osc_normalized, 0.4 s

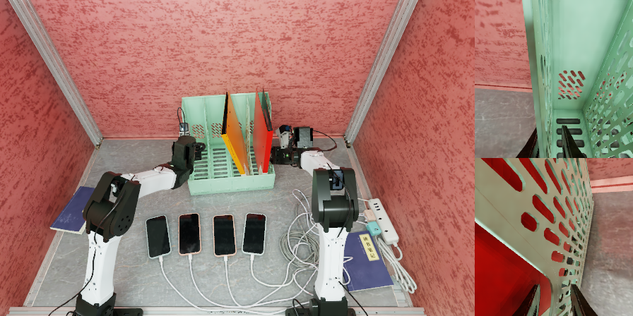R 562 -200 90, 56 54 -63, 33 -84 -43, 30. L 587 121 141, 94 10 -33, 10 -100 -1, 21. Camera -148 -74 908, 65 1 -76, 0 -100 -1

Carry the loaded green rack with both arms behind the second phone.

[-0.001, 0.000, -0.003, 0.000, 0.000, 0.000, 0.38, 0.000, 0.000, 0.000, 0.000, 0.000, 0.000, 0.56]
